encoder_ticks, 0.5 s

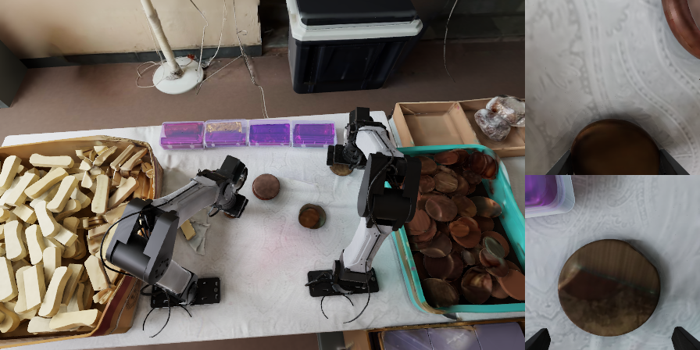R joints -11 108 75 -48 0 1, 373 -303 43, 16 -3 -99, -21 -98 0, 94. L joints -29 92 50 -39 0 -1, 254 91 19, 13 -7 -99, -47 -88 0, 64. Camera -86 -7 872, 47 -1 -88, -6 -100 -2
1921,3277,2902,1506,2048,2057,94,1721,3098,2616,1603,2050,2037,64

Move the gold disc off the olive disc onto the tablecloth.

1921,3277,2902,1506,2048,2057,95,1717,3094,2608,1614,2047,2035,95
